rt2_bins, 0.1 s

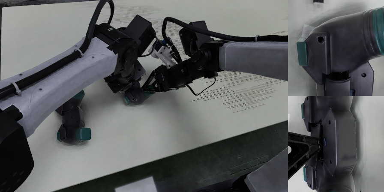R 349 -176 61, 21 61 -77, 28 -79 -55, 37. L 381 -114 53, 28 -21 -94, 33 -89 30, 21. Camera 56 -9 562, 46 -24 -86, -25 -96 14

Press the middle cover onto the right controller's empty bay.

0 128 128 128 128 128 128 170 128 128 127 129 127 129 212
